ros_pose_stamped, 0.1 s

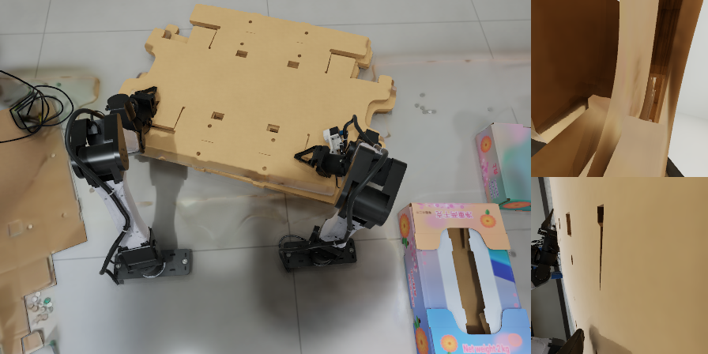R 262 -204 64, 38 77 -52, -14 -50 -85, 53. L 518 236 45, 89 -28 -36, 36 -5 93, 44. Camera -146 -32 1007, 36 -6 -93, -7 -100 4
right_pose: {position: {x: 0.2619, y: -0.2042, z: 0.0636}, orientation: {x: -0.856, y: 0.159, z: -0.137, w: 0.472}}
right_gripper: {position: 0.0533}
left_pose: {position: {x: 0.5185, y: 0.2358, z: 0.0452}, orientation: {x: 0.651, y: 0.508, z: 0.318, w: 0.466}}
left_gripper: {position: 0.0440}

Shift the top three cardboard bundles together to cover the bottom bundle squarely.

right_pose: {position: {x: 0.2504, y: -0.2014, z: 0.0543}, orientation: {x: -0.855, y: 0.203, z: -0.101, w: 0.467}}
right_gripper: {position: 0.0432}
left_pose: {position: {x: 0.5199, y: 0.2076, z: 0.0590}, orientation: {x: 0.664, y: 0.472, z: 0.311, w: 0.490}}
left_gripper: {position: 0.0306}
